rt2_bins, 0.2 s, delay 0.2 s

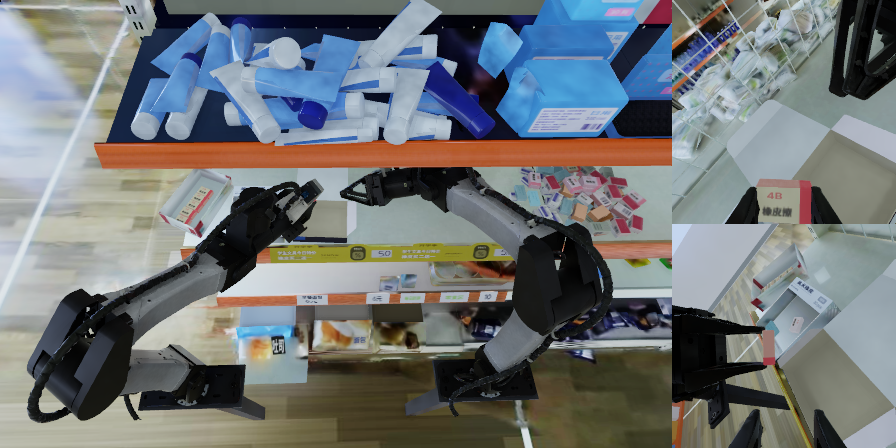R 353 -24 145, 12 90 -43, 67 -39 -63, 35. L 345 67 133, 75 -55 -36, -66 -62 -42, 34. Camera -111 25 824, 49 -3 -87, -3 -100 1

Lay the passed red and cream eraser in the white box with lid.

0 131 133 128 129 130 132 162 126 124 127 129 127 126 223
